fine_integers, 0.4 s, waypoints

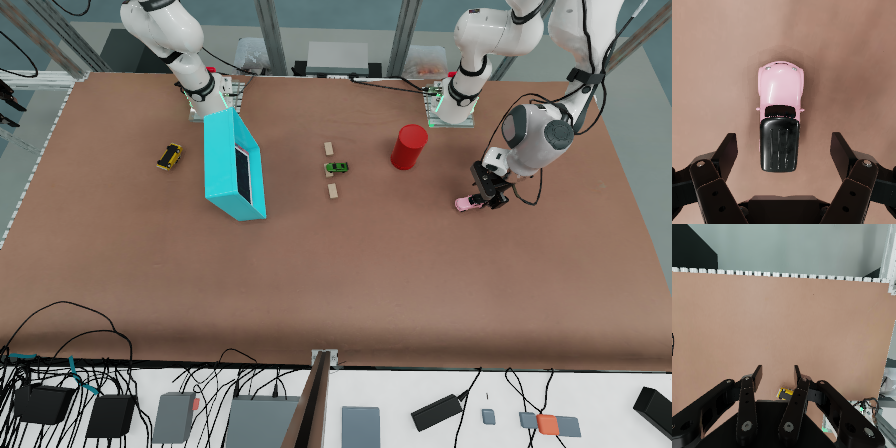R 309 -921 301, 0 0 -100, -100 -2 0, 55. L 435 546 80, -2 0 -100, -97 -25 2, 82. Camera 840 28 931, -32 0 -95, -2 100 1
30885,-92106,30128,22479,-21942,-25,5493,43502,54617,8045,24676,-19208,-239,8213

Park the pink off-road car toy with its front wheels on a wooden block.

30884,-92104,30126,22479,-21952,-22,5424,43551,55098,2880,24601,-19464,-73,8159
